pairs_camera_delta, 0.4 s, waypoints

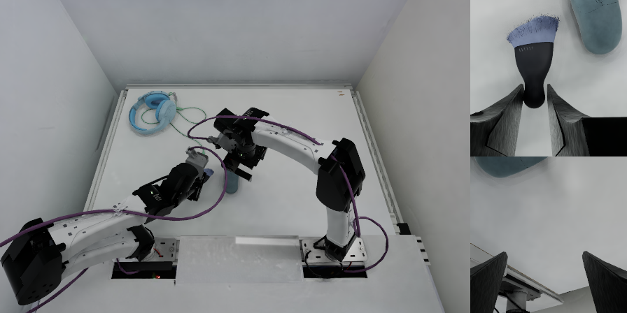R 63 38 805, 0 41 91, 49 -80 35, 87. L -132 98 832, 30 -26 92, 90 39 -18, 25. Camera 856, 0 -49 -87

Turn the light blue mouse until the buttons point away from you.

R: position x=+14 y=-6 z=-13 rotation rx=+2.8 ry=+0.5 rz=+14.7 grip=+1 | L: position x=+20 y=-9 z=+24 rotation rx=+4.9 ry=-4.4 rz=-11.7 grip=-25
